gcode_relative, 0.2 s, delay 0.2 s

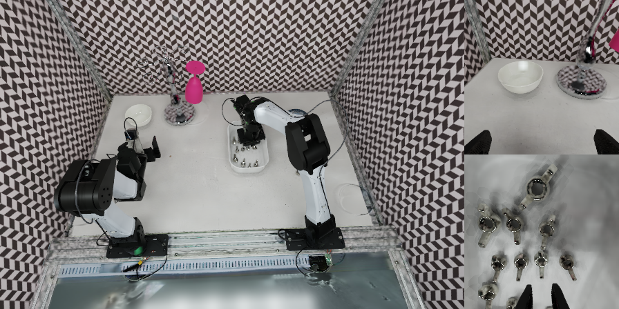R 388 -105 48, 9 2 -100, 19 -98 0, 19. L 372 317 122, 98 6 -19, 7 -100 3, 91. Camera -184 -2 891, 53 -3 -85, -4 -100 1

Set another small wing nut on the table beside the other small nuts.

T1 G91 G1 X-0.4 Y0.4 Z-7.3 A0.0 B0.0 C0.0 S19.5
